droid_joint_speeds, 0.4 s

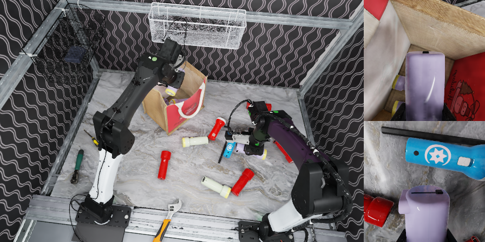R joints 13 96 72 -64 0 -66, 298 -237 99, 3 0 -100, 98 -19 3, 36. L joints -23 130 141 -67 -1 -4, 515 95 232, 53 -19 -83, -31 -95 1, 35. Camera -85 20 884, 53 4 -85, 11 -99 2

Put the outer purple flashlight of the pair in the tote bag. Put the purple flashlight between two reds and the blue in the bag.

[0.21, 0.03, 0.35, -0.05, 0.05, 0.33, 0.87, 0.04, 0.01, -0.11, 0.12, 0.02, 0.07, 0.38]
